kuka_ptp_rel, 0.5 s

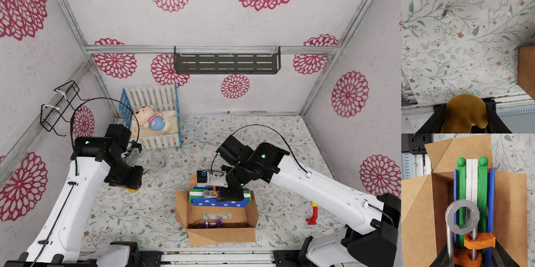R joints 50 91 86 -67 -19 -35, 176 -2 207, -5 43 -90, 100 0 -5, 43. L joints -2 74 78 -88 1 6, 210 290 216, 10 -1 -99, -16 -99 0, 44. Camera -57 52 803, 64 1 -77, -1 -100 -1

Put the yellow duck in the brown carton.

R: PTP_REL {A1 1.44, A2 -1.97, A3 -9.98, A4 9.63, A5 2.74, A6 0.25}
R: GRIP(31.8)
L: PTP_REL {A1 0.00, A2 0.55, A3 0.00, A4 -0.06, A5 0.00, A6 0.16}
L: GRIP(0.0)
